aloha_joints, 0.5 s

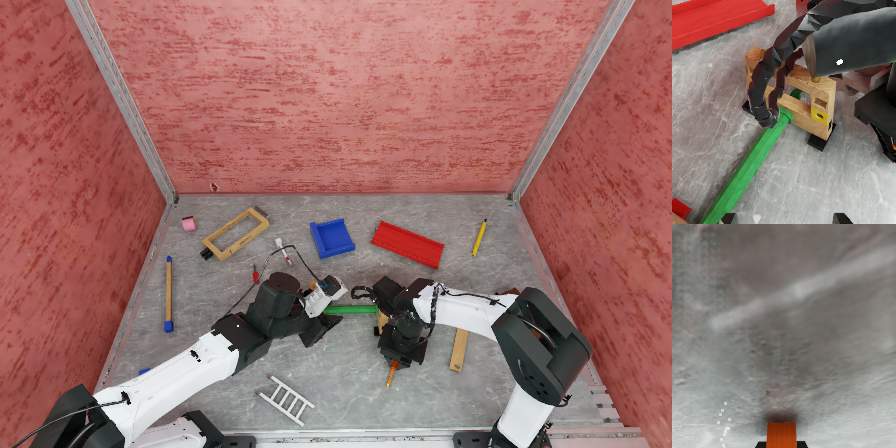R joints 40 102 58 -52 -14 63, 179 -102 20, -23 11 -97, -40 -92 -1, 13. L joints -39 68 38 -5 17 12, 246 47 162, 42 -71 -56, -86 -51 0, 42. Camera -101 51 885, 63 -2 -77, -1 -100 1
[-0.677, 1.184, 0.660, -0.095, 0.291, 0.213, 0.44, 0.702, 1.785, 1.012, -0.899, -0.238, 1.101, 0.13]

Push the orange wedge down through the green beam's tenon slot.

[-0.677, 1.184, 0.660, -0.095, 0.291, 0.213, 0.45, 0.661, 1.670, 1.078, -1.070, -0.236, 0.983, 0.00]
